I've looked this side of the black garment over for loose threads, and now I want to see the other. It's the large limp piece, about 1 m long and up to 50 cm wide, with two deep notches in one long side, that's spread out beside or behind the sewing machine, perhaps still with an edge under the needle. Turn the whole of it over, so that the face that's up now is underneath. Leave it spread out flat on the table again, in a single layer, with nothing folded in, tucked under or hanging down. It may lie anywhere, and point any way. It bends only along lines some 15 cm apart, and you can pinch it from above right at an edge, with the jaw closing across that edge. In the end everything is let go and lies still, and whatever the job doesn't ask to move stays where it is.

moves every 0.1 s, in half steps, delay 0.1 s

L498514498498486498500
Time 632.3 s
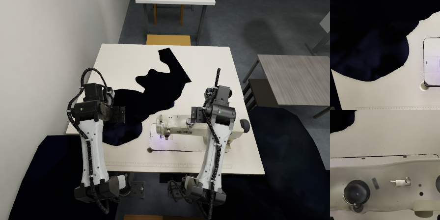C558 R541663340502588548600500495094 L436666343504589545600497496094

L496528496495472493500
L495548493493452489490
L491552493495436487490
L487558492496418485487
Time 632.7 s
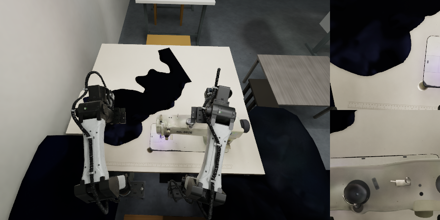C558 R541663340502588548600500495094 L436673342502592539599494509087

L485558492498406484493
L483562494498400484489
L481566494498396482492
L481566494498394484488
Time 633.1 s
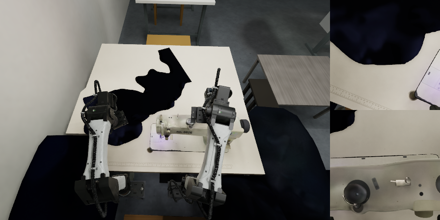C558 R541663340502588548600500495094 L435687340495595529586490549073

L483570494496392483492
L483574494494392483489
L485582494490394481493
L485586494488394480489
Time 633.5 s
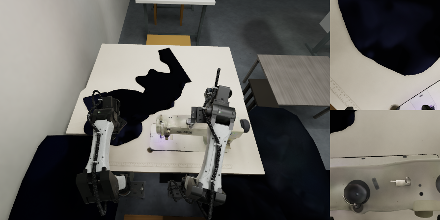C558 R541663340502588548600500495094 L433699338490597520551487585059

L485586492488394482492
L483582492488396482489
L483578490488400482493
L487568490490410483492
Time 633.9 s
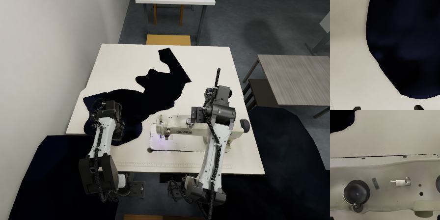C558 R541663340502588548600500495094 L431713336491599508505492600046

L493562489490420483495
L497548488492436485494
L501540488492448485500
L503524488493464489500
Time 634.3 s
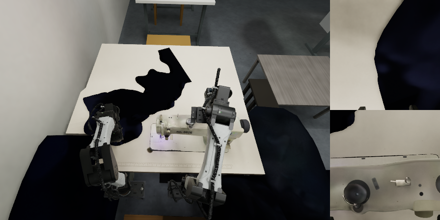C558 R541663340502588548600500495094 L429722336495600502466497594037

L503516488495478491500
L504508486495486493500
L504508484493490493500
L504506484493492495500
